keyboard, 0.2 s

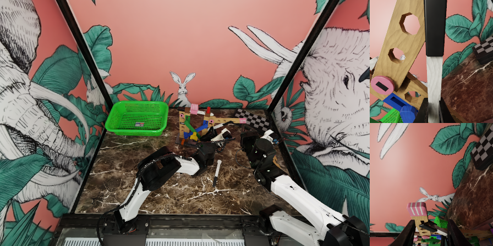R 282 605 472, -2 10 99, 22 97 -9, 42. L 154 688 532, 24 -3 97, 73 67 -16, 13. Camera 879, 1 77 64, 100 -1 0

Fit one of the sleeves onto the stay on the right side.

R> d1 r1 s3 L> d2 f1 j1 x13
